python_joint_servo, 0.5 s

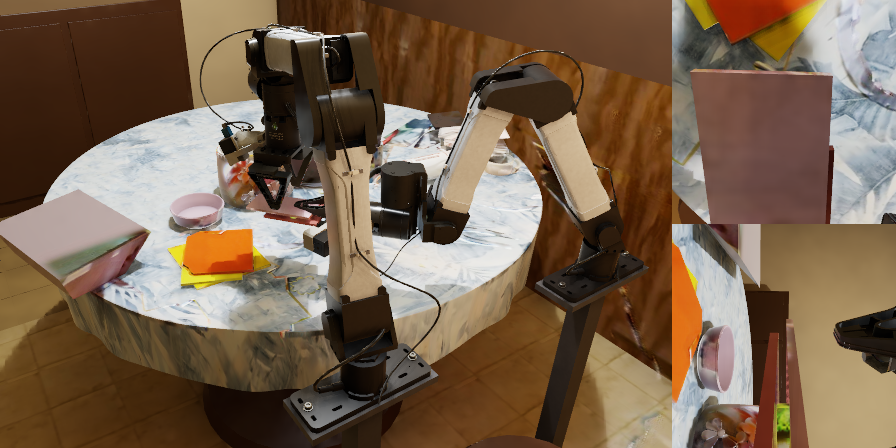R joints 60 121 48 72 20 -90, 306 170 131, 76 65 -2, 0 2 100, 13. L joints -11 105 96 -82 0 -50, 327 189 162, -2 1 -100, 63 -78 -2, 92. Camera -490 607 638, 73 -46 -51, -54 -84 0
right.servo_j([1.046, 2.112, 0.837, 1.255, 0.350, -1.576])
right.gripper.move(0.013)
left.servo_j([-0.193, 1.825, 1.673, -1.439, -0.003, -0.872])
left.gripper.move(0.092)

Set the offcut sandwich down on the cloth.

right.gripper.move(0.000)
left.servo_j([-0.197, 1.782, 1.550, -1.358, 0.001, -0.877])
